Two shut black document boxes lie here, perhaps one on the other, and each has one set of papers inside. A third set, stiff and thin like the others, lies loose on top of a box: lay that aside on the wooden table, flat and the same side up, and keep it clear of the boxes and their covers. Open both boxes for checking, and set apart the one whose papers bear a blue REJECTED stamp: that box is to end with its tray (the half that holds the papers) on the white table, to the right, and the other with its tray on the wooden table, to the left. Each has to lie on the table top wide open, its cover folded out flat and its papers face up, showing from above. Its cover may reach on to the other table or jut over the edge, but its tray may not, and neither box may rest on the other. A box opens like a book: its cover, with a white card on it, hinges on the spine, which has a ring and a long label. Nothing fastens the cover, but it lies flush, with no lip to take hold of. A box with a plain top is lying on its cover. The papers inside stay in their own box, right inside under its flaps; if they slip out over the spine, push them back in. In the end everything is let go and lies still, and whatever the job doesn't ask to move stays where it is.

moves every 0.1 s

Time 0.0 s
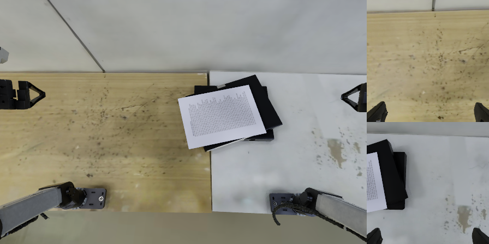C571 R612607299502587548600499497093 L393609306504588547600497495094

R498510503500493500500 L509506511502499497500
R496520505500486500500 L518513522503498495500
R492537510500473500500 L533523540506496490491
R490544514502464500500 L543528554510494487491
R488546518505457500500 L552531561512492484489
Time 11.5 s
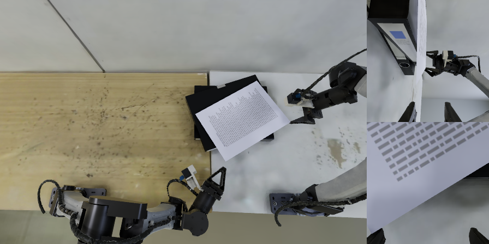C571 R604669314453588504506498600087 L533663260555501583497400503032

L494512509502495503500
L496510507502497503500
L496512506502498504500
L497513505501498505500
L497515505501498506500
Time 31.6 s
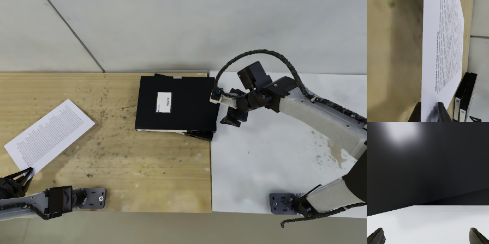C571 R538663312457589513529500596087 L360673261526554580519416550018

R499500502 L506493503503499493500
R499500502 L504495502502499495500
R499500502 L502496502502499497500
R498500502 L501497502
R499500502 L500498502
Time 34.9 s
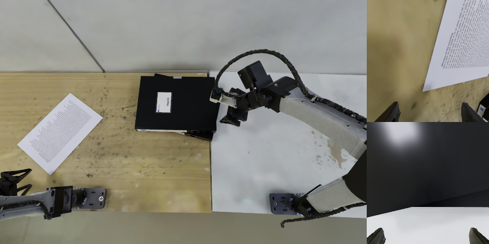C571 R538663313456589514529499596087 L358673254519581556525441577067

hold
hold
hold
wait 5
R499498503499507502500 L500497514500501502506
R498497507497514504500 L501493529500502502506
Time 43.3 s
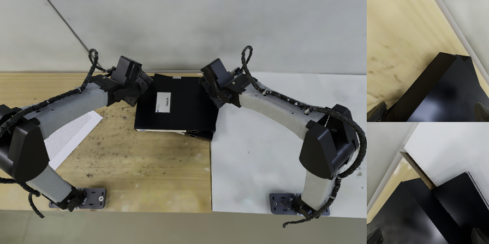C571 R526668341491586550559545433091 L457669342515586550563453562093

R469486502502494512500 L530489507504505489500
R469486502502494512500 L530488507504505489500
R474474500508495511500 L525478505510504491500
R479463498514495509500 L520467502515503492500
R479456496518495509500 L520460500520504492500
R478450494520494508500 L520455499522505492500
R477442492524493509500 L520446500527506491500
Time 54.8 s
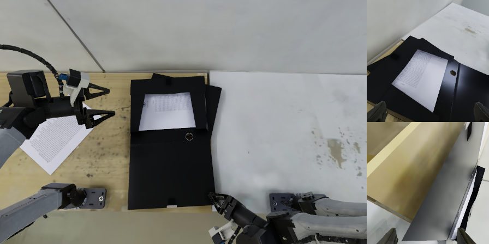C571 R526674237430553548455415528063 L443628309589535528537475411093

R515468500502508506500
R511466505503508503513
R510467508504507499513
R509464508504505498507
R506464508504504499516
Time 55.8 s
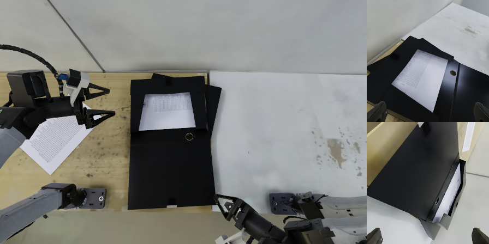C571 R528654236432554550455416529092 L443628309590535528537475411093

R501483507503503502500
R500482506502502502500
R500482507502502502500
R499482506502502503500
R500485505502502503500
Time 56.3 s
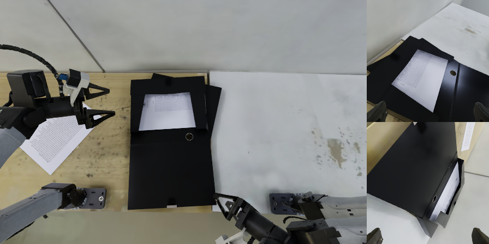C571 R528651237433555551453417529092 L443628309590535528537475411093

R500489505502502503500
R500490505502503503500
R500489505502503504500
R499489505502503504500
R499489504502503505500
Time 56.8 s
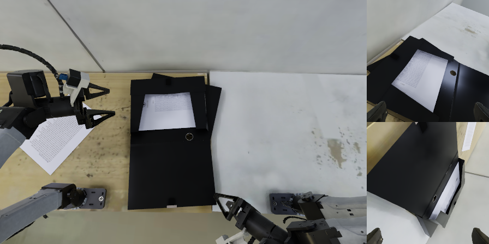C571 R528651237434555551452417528092 L443628309590535528537475411093

R499489504502503505500
R499489505502503505500
R499489505502503505500
R499489504502503505500
R499489504502503505500
R499489505502503505500
R499489505502503505500
R499489504502503505500
R499489504502503505500
R499489504502503505500
R499489505502503505500
R499489505502503505500
R499489505502503504500
R499490504502503504500
R499490504502503504500
R499491504502503504500
R499491505502503504500
R500491505502503504500
R499491504502503504500
R501491512497509507500 L502505499496495503500
R504492520493515509500 L504510498493490507500
R507493533485525514500 L507518497487482513500
R510495540480531518500 L508523495484476517500
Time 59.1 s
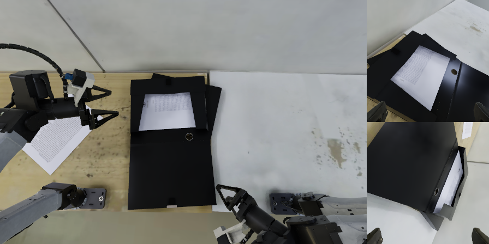C571 R530650244439555556463417541092 L446629308585542531545472415093

R511497543476535521500 L505530496481470520500
R511498542475536522500 L500536498478465522500
R511500541474537523500 L497540499476462524500
R510499540475537524500 L494540499476459526500
R509499539476538525500 L493536502477458527500
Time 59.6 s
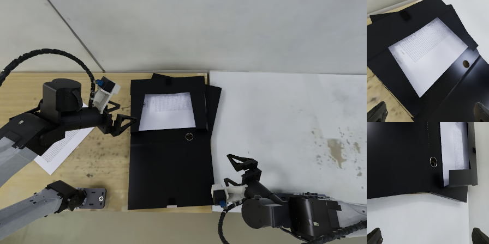C571 R534651260453560564504428570092 L452638303563568538572469438093

R508501539477538525500 L491534502478457528500
R508502539478538525500 L489535500478456528500
R508502539479538526500 L488534497479456529500
R508501539480539527500 L487537496480459528500
R507501539482539527500 L486539495482462527500
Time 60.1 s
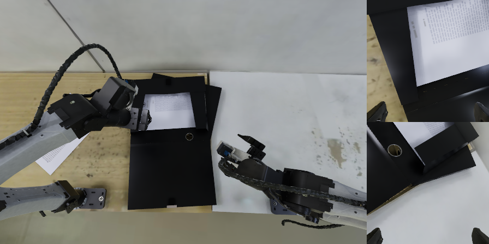C571 R539652278470568567561460568092 L458651302519594529598485485093

R507501539483540527500 L482537497488471520500
R506501539484540527500 L480533498494481515500
R507500540485541528500 L481523500499488510500
R508500540486541527500 L484519501501493507500
R509501539487542527500 L486516502501495507500
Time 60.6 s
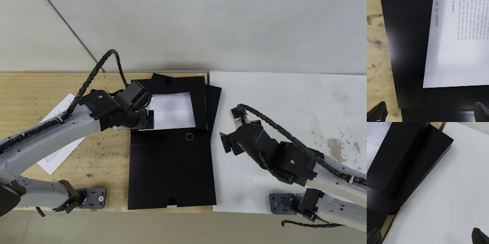C571 R542653294483574565595495531092 L457660302504597522600495503093

R509502539488542526500 L487513502502496507500
R509503538489543526500 L488509501502497506500
R510504539490543525500 L488508500502497506500
R511504538490544525500 L487508499501498506500
R512504538491544525500 L487507499501498506500
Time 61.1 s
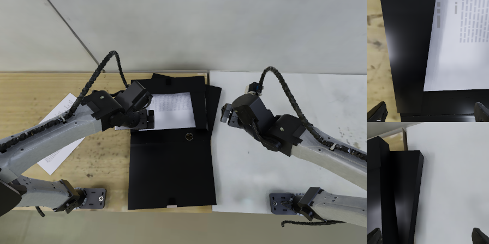C571 R545654311493580560594525478092 L457661302504597523600495504093

R512504538492545525500 L487507499501498506500
R512505537492545524500 L487507499501498506500
R512506534492542522500 L487507499501498507500
R512507531493540520500 L489506499501498506500
R511507523494533516500 L493503500501498504500
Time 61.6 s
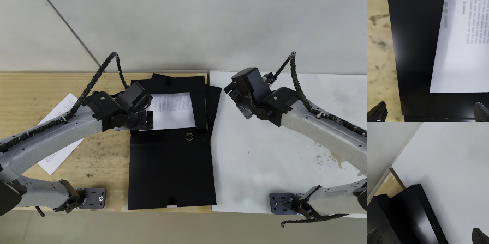C571 R548654326498584555560544434092 L455662303501597524600498505093

R510507518495528513500 L494503499500499503500
R508506509496518507500 L495503499500499503500
R506505503497511503500 L495503498500499503500
R505504500498506500500 L495503498
R505504500499504499500 L495503498
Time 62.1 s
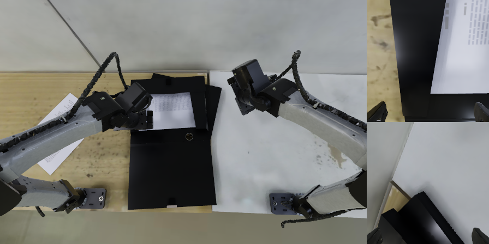C571 R549655330499586552543547423093 L455662303501597524600498505093

R505504501500503499500 L495503498
R504504501500503498500 L495503498
R505504501500503498500 L497502499
R505504501500502498500 L498501499
R505504501500502498500
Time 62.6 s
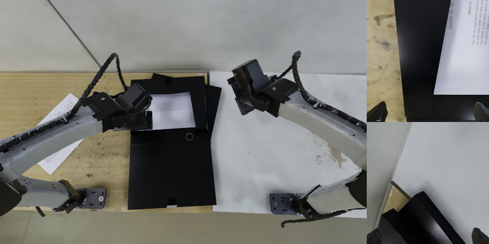C571 R549655330499586551542547422093 L454663303499597524600500506093

R505504501500502497500
R505504501500502497500
R505504501500502497500
R505504501500502497500
R505504501500502497500
R505503501500502497500
R505503501
R504501501
R503500502
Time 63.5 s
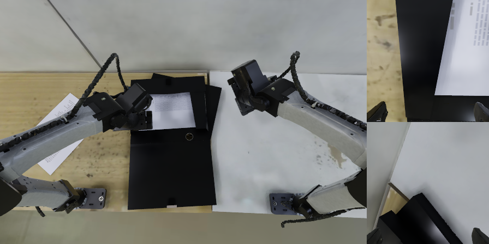C571 R549656330501586551542546422093 L454663303498597524600500506093

R503500502
R502500501
R502499501
R503499501
R502499501
R502499502
R502499502
R502499502 L498508501499500500500
R502499502 L496517501498500501500
R502499502 L495523501
R502499501 L495525503
L498522507
L500519509
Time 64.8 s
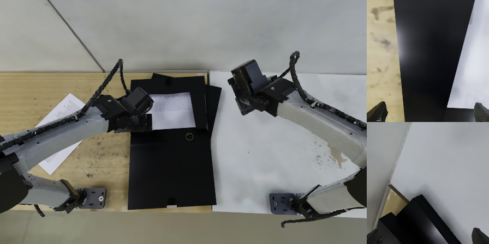C571 R550656330502586551542546421093 L452670302495598521600503507093

L501513508501502498500
L501508505
L502504503501502498469
L501503502500502498469
L500503500500501499483
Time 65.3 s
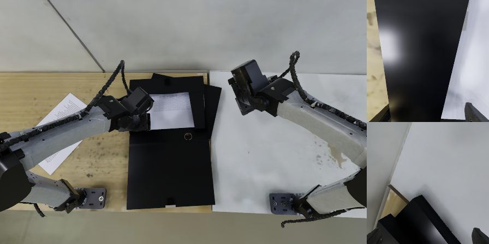C571 R550656330502586551542546421093 L453673304496597523600502507074

L499503500499501499490
L499503500499501499490
L499503500499501499490
L502492499495501498490
L504480498491502496490
L506472500490501496490
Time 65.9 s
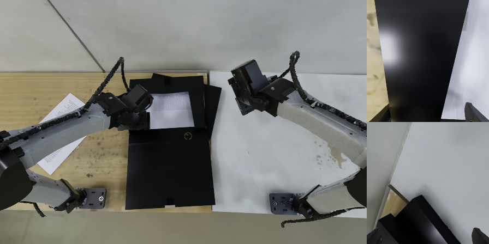C571 R550656330502586551542546421093 L452672305496598520600502507074

L507468501491501496490
L507469501493501497490
L506470500493501498490
L504479499494501498490
L503486498496501498490
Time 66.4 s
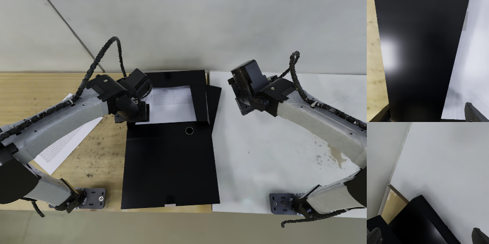C571 R550656330502586551542546421093 L454661307496599513600503507074

L502493496497500498490
L503494497498501497490
L506494499499500496490
L507493501500500496490
L507494502500500495490
L508493502501500495490
L508493503501500495490
L507493503501500495490
L507493502501500495490
L507493502501500495490
L507493502500500495490
L507493502500500496490
L507493502501500496490
L507493503501500495490
L508493503501500495490
L508493503501500495490
L508493502501500495490
L508493503501500495490
L507493502501500495490
L507493502501500495490
L507493502501500495490
L507493502501500495490
L507493502500500495490
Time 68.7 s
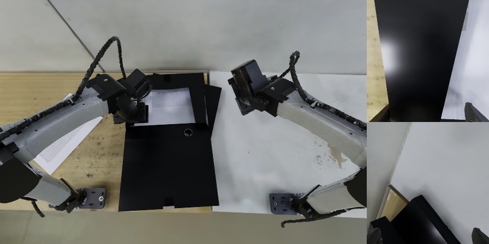C571 R550656330502586551542546421093 L453661305495599510600505506074

L506493502501500496490
L506493503501500496490
L506493503501500496490
L506493503501500496490
L508489489502501497490
L511485475504502497490
L512482462505502497490
L511480465505502496490
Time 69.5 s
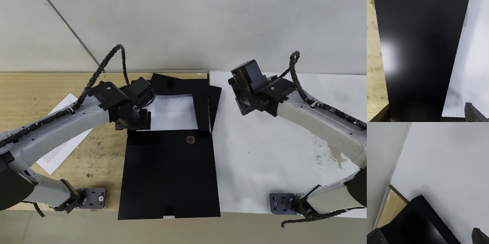C571 R550656330502586551542546421093 L456660297496599510600504502074

L507480467506500496490
L503484466505499496490
L500488460505499497490
L501488471504499497490
L500490471505499496490
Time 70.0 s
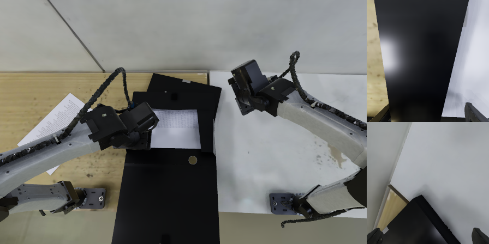C571 R550656330502586551542546421093 L457657283497599513600503498074

L498493469506499496490
L495496462506499497490
L496496458506500495490
L494497461506499495490
L491500463506498495490
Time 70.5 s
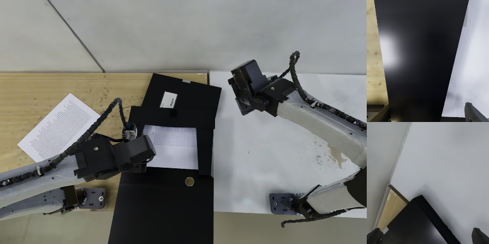C571 R550656330502586551542546421093 L454658266498599517600503494074

L490504465507498494490
L488508467507498493490
L488510469507498493490
L488514474506498493490
L489519477506497493490
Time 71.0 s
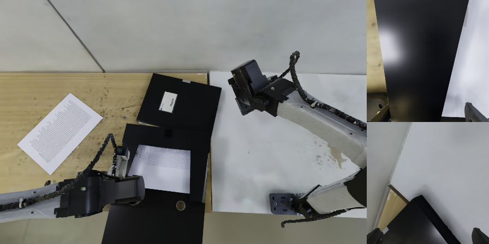C571 R550656330502586551542546421093 L447664251500598521599502489074

L489521481505497493490
L493527489504496495490
L499531496504496496490
L504527501504496496490
L507524503503497496490
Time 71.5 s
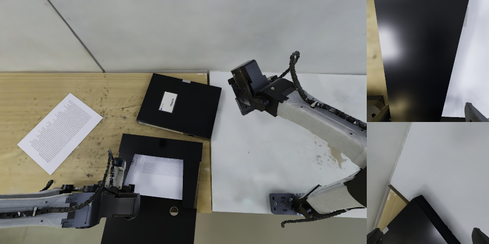C571 R550656330502586551542546421093 L441676245498597523599505490074

L510521503503498494490
L510518503503498494490
L508516503503498495490
L508509503503499495490
L505505504503499497490
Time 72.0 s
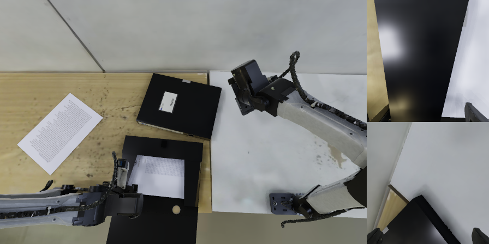C571 R550656330502586551542546421093 L443682245500597523600502491074

L502504504503499498521
L502504504503499498521
L502503503502499498515
L498502503
L495502503
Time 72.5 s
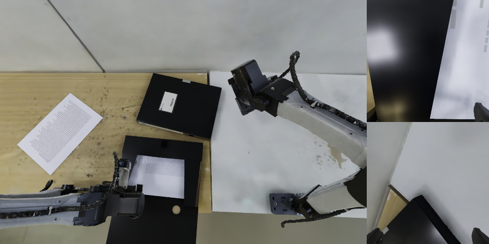C571 R550656330502586551542546421093 L445682245503597524600499491093

L495502502
L495481498
L495459494502500500500
L493445491
L489442490501499501500
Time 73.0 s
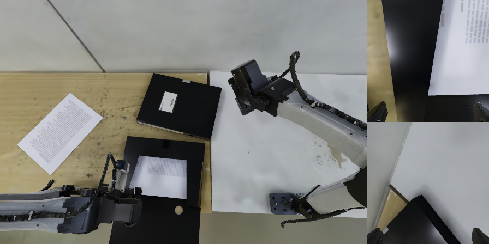C571 R550656330502586551542546421093 L448671243508597523599494490093

L483464496501498505500
L479484501502498509500
L480497503502499508500
L486499502502499505500
L491498502501499503500
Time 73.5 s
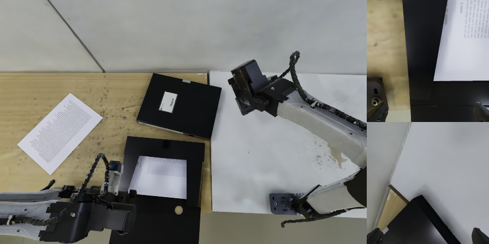C571 R550656330502586551542546421093 L445665242504597523600498491093

L493498502
L494498502
L494498501
L494498501
L494498501
L495498501
L495498501
L495498501
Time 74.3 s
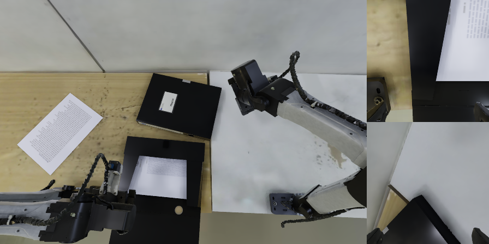C571 R550656330502586551542546421093 L444665242503597524600499491093

L496498501
L497498501
L497498501
L497498501
L497498501
L497498501
L497498501
L498498501
L498499500
L499499500
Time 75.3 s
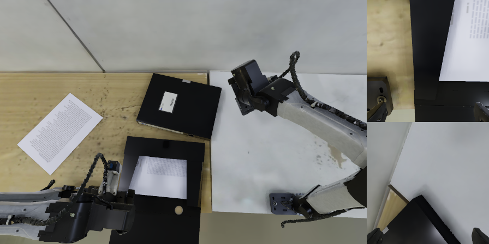C571 R550656330502586551542546421093 L443665242502597524600500492093

hold
hold
R489502503 L510498513502497497500
R478504507 L519497525503493494500
R464510512 L535495546504488490500
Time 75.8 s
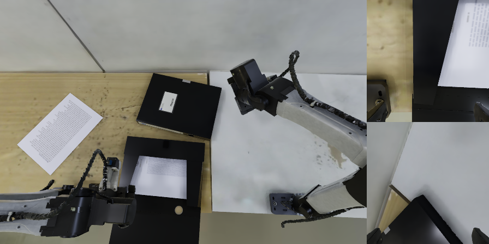C571 R548655331502586552541546421093 L444664246502597524600498499093

R451518515 L548493560505486486500
R461526510 L553493571506487485500
R477529505 L553493576506490484500
R491523504 L547493580507492484500
R494517506 L543493582507493484500
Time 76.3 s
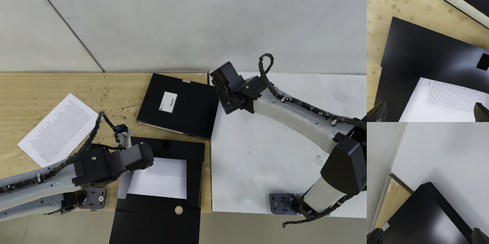C571 R537661333502586551542546421093 L458663274508595531596484523093

R496516505 L537493583506493484500
R497516503 L534492585505494484500
R497515502 L527492587505494485500
R497513502 L521493587505495486500
R497513502 L514493587506495486500
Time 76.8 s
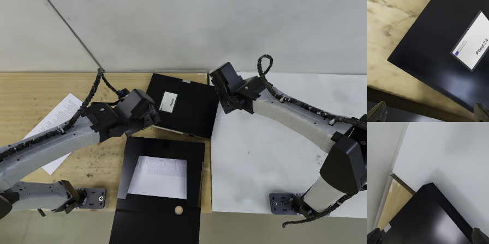C571 R537662334502585552541547422093 L464661307515592537587470538093

R497513502 L510494587506495487500
R497514502 L504494587506496487500
R497513502 L501494588505496488500
R497513502 L498496585505497488500
R497512502 L497498581505497489500
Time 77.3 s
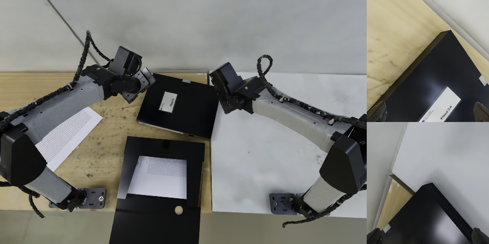C571 R537662334502585552541547422093 L460660341520588543577458548093

R497512502 L502509557504499491500
R497512501 L507518537504501493500
R497512502 L511521517503503496500
R497512502 L513519511503504496500
R497512502 L511513509503504497500
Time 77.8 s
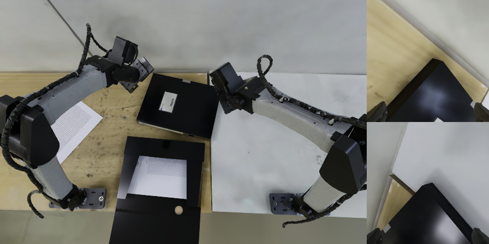C571 R537662334502585552541547422093 L459664352523586545573454550093

R497512502 L509511507503503497500
R497512502 L508510506502503498500
R497511501 L507510505502503498500
R497505501 L507510505502503498500
R497499501 L507510505502503498500
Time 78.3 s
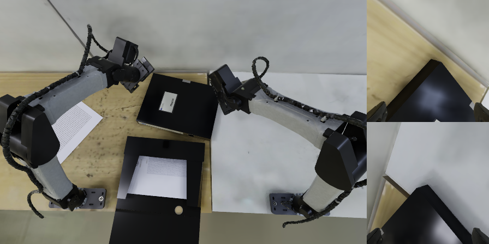C571 R537666334503586551541545421093 L460664353524586546573453550093

R497498500 L507510504501503498500
R498498500 L507509504501503498500
R498498500 L507509504501503499500
R498498500 L507509504501503499500
R498498500 L507509504501503499500
R498498500 L506509504501503499500
R498498500 L507509504501503499500
R498498500 L506508505502503498500
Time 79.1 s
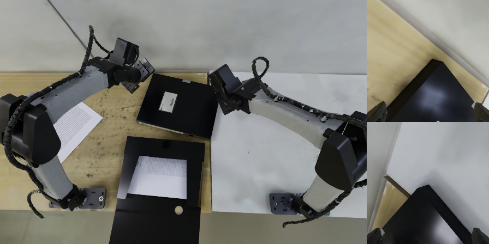C571 R537666335503586551541545421093 L460665353524586545573454550093

R498498500 L506505505502502498500
R498498500 L506504505502502498500
R498498500 L505505503
R499498500 L505504503
L504505503
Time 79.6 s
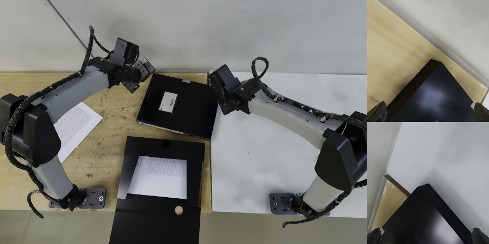C571 R536666334503586551541545421093 L460665353524586546573453549093

L505505503
L505505503
L505505503
L505505503
L505505503
L504505503
L502504501
L501502501
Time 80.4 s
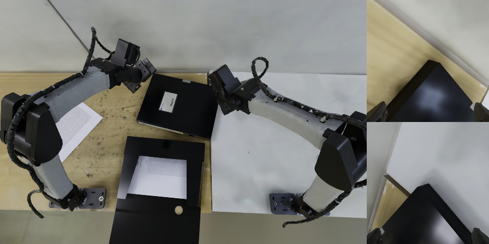C571 R536666334503586551541545421093 L461666354526585546573452548093

hold
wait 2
R502514498499499500500 L501514501501501500500
R504528495 L502527501501502500500
R505530494 L501527501
R505533494497499499500 L501526501
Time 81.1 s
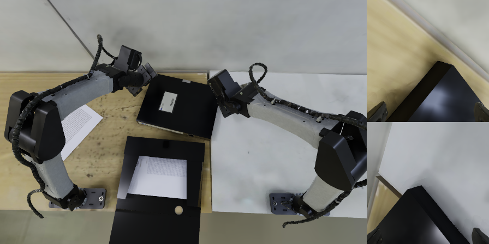C571 R537670333503586551541545421093 L461673353526585545574453548093

R501529498 L502518503
R497522501 L508506504504500499500
R495517500497499498500 L514500503504499499500
R492512500497499498500 L517494502504499500500
R488507501497499499500 L515491504504497501500
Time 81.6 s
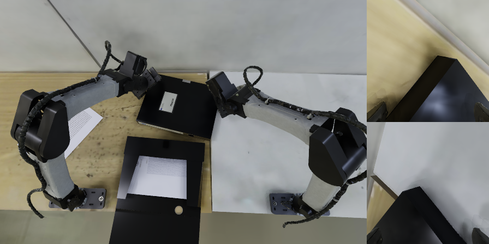C571 R535674335502586552541546422093 L466678352527585546575452545093

R477502501499497504500 L520489502502499497500
R469499501500495509500 L528486500501502492500
R465499501501494512500 L532486497500505490500
R466499502501494512500 L530486497500505490500
R467498502501494512500 L530486497500505490500
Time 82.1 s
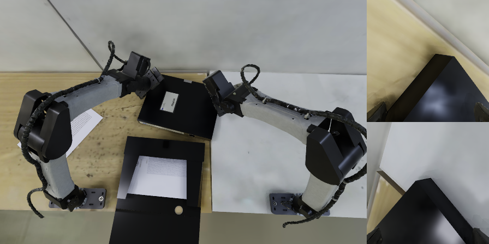C571 R533673336501585552542547422093 L467677352527584547575452544093

R467499502501494512500 L529486497500505490500
R467499502501494512500 L529486497500505490500
R472487500506495509500 L525475495506504490500
R477475498512496507500 L520464493512503490500
R476469496516495505500 L519456491516504489500
R476463494519495505500 L519450490519505489500
R475454494523494505500 L520441492524506487500
R475448494526494505500 L520433493528507486500
